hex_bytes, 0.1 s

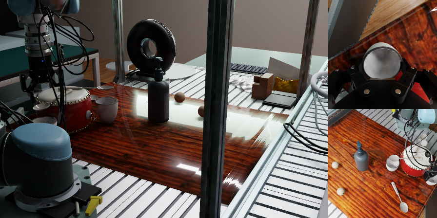R -408 449 1228, 0 100 0, 86 0 51, 77. Camera 507, 0 37 93, 100 0 0

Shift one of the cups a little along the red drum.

8217FB7C580080080096D
